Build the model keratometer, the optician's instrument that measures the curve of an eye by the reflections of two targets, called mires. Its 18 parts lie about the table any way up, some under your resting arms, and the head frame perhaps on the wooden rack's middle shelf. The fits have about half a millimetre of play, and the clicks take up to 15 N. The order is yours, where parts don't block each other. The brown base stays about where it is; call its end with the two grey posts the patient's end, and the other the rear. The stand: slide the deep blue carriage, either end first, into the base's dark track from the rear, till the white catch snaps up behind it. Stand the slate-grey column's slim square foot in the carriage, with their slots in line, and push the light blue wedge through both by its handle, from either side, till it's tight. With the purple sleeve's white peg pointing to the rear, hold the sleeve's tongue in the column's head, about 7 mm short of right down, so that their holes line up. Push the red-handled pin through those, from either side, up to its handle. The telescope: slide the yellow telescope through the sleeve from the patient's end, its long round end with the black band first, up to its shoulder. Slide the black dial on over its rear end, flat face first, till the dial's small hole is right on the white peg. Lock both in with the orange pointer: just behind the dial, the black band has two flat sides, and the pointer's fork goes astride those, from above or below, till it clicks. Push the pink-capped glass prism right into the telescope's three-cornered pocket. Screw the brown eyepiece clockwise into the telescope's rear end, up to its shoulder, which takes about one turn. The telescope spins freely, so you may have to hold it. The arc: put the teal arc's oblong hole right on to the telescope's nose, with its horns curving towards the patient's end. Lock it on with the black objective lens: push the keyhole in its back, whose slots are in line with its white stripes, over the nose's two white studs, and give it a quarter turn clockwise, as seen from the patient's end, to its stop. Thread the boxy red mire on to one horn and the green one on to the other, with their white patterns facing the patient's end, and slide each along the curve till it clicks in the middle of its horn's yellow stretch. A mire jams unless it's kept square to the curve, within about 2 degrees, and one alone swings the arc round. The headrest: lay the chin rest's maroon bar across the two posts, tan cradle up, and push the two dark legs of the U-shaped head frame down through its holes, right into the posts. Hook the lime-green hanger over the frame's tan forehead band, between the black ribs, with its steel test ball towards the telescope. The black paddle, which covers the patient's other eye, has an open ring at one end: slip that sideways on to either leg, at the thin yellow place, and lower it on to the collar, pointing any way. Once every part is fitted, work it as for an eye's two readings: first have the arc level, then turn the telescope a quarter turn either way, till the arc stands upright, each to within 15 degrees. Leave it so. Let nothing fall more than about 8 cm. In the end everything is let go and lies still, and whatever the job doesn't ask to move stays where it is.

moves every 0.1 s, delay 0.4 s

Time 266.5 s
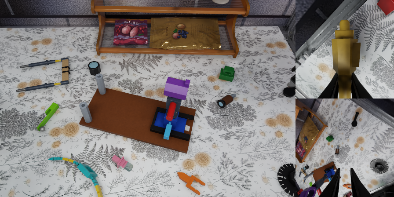C553 R580597329504588547565533432025 L382640311475596511563508577026

L527475520509500493490
L532477520509500492490
L540476524509502490490
L531477521509501492490
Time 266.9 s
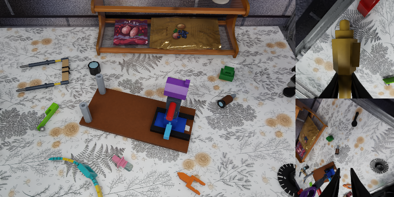C553 R580597329504588547565533432025 L389632316481597515566501575026

L531477519509500491490
L535478517508500490490
L543477519508501489490
L535478517508501491490
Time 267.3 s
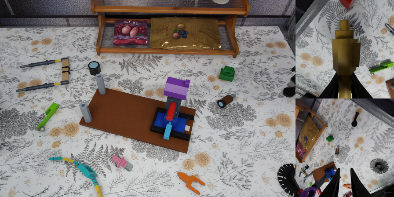C553 R580597329504588547565533432025 L399630320491598519568492573026

L535478514507500490490
L538478512506500489490
L545476512505501487490
L537477511505501489490
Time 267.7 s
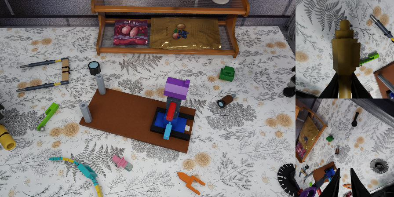C553 R580597329504588547565533432025 L410628323501598521569484571026

L537478508504501489490
L540479505502501488490
L548478503501502487490
L538479504502501488490
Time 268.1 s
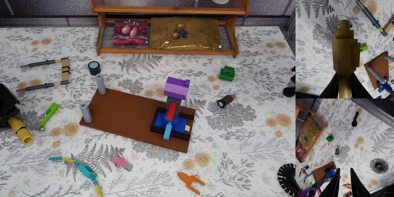C553 R580597329504588547565533432025 L420627325510597522568477569026

L537479501501500488490
L540479498499501488490
L547476495498502486490
L537478498500502488490
